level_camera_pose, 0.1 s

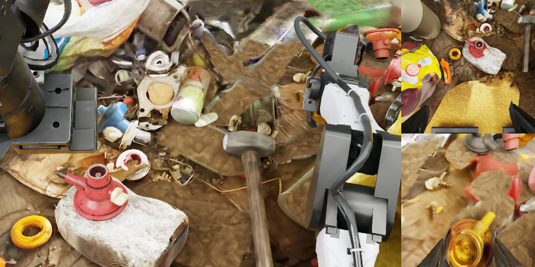R 302 669 827, 27 64 72, 96 -12 -25, 55. L -145 387 391, -2 88 48, 100 -1 7, 92. Camera 735, 4 69 73, 100 -6 0
R575667457527564572596488475055 L464597348498588548600499507092

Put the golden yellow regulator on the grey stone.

R574657453527564572596488475014
